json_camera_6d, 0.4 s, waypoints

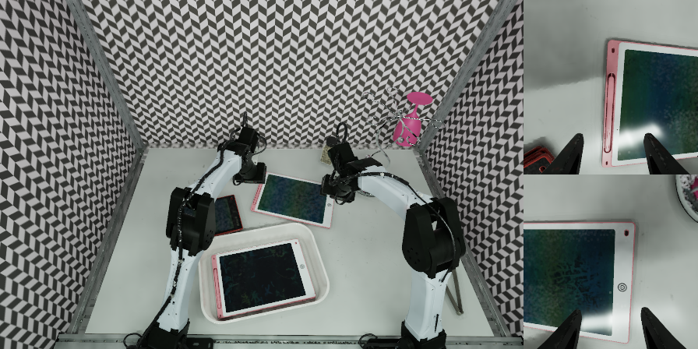R 235 66 985, -7 31 95, 97 26 -2, 54. L -21 19 1027, 24 35 91, 96 4 -27, 52. Camera 882, 0 -63 -77
{"right": {"position": [0.235, 0.066, 0.985], "rotation": [0.250, -0.914, 0.319, 0.966, 0.259, -0.016], "gripper": 0.054}, "left": {"position": [-0.021, 0.019, 1.027], "rotation": [0.127, -0.936, 0.327, 0.963, 0.037, -0.267], "gripper": 0.052}}

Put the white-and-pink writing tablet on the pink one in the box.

{"right": {"position": [0.246, 0.083, 1.012], "rotation": [0.279, -0.901, 0.333, 0.959, 0.279, -0.048], "gripper": 0.055}, "left": {"position": [-0.018, 0.031, 1.053], "rotation": [0.177, -0.917, 0.359, 0.960, 0.079, -0.269], "gripper": 0.053}}
